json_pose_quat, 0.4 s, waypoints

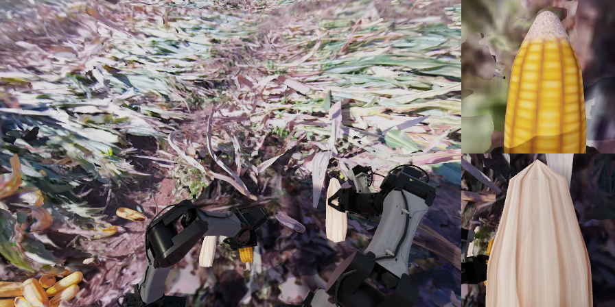R 274 -334 424, 47 37 -80, 2 -91 -41, 57. L 246 -46 147, 18 -12 -98, 19 -97 15, 52. Camera -113 -19 1023, 70 5 -71, 6 -100 -1
{"right": {"position": [0.274, -0.334, 0.424], "rotation": [0.206, -0.948, 0.040, -0.240], "gripper": 0.057}, "left": {"position": [0.246, -0.046, 0.147], "rotation": [0.067, 0.989, 0.100, 0.082], "gripper": 0.052}}

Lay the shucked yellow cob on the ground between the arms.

{"right": {"position": [0.245, -0.380, 0.425], "rotation": [0.096, -0.972, 0.027, -0.211], "gripper": 0.050}, "left": {"position": [0.256, -0.036, 0.126], "rotation": [0.026, 0.986, 0.107, 0.125], "gripper": 0.045}}
